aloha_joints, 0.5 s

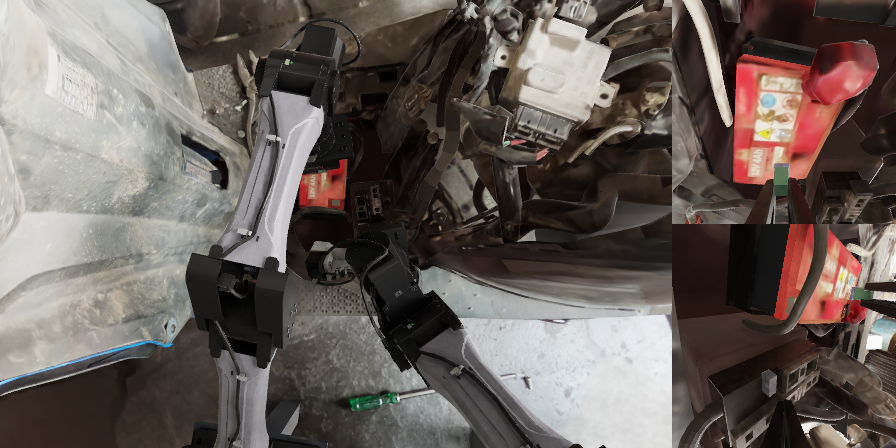R joints 42 110 59 6 18 -74, 385 71 42, 69 22 -69, 65 22 73, 0. L joints -4 144 137 -87 3 -21, 463 167 54, -10 -5 -99, 29 -96 2, 10. Camera 259 76 774, 15 8 -98, 13 -99 -6
[-0.078, 2.518, 2.383, -1.517, 0.061, -0.369, 0.11, 0.731, 1.925, 1.028, 0.107, 0.312, -1.298, 0.00]

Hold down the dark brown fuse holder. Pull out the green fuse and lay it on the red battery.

[-0.077, 2.532, 2.328, -1.467, 0.051, -0.341, 0.00, 0.725, 1.938, 1.008, 0.045, 0.291, -1.301, 0.00]
